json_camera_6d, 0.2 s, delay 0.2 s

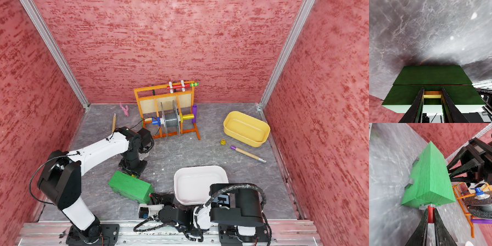R -134 316 797, -69 -28 67, 26 -96 -13, 11. L -221 233 832, -7 75 66, 93 29 -23, 30. Camera 883, 0 -63 -77
{"right": {"position": [-0.134, 0.316, 0.797], "rotation": [-0.673, -0.087, -0.735, 0.260, -0.957, -0.126], "gripper": 0.011}, "left": {"position": [-0.221, 0.233, 0.832], "rotation": [0.366, -0.591, 0.719, 0.928, 0.292, -0.233], "gripper": 0.030}}

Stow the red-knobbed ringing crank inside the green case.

{"right": {"position": [-0.128, 0.324, 0.806], "rotation": [-0.709, -0.065, -0.702, 0.220, -0.966, -0.133], "gripper": 0.000}, "left": {"position": [-0.223, 0.231, 0.828], "rotation": [0.367, -0.619, 0.695, 0.928, 0.298, -0.225], "gripper": 0.028}}
